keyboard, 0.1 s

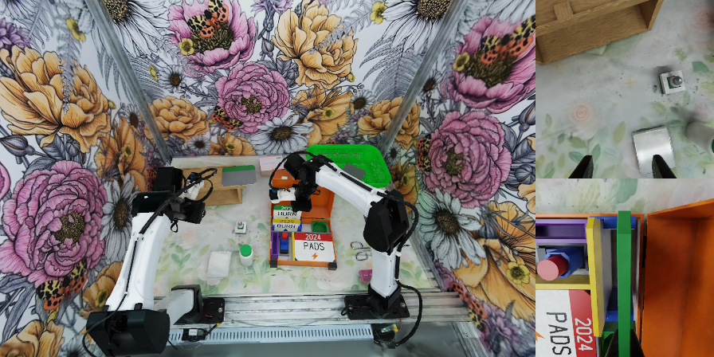R 107 735 469, -18 98 0, 4 1 100, 5. L -234 645 401, 12 88 46, 97 0 -24, 45. Camera 881, 0 76 65, 100 0 0

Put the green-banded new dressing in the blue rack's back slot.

R> a1 f3 w1 x4
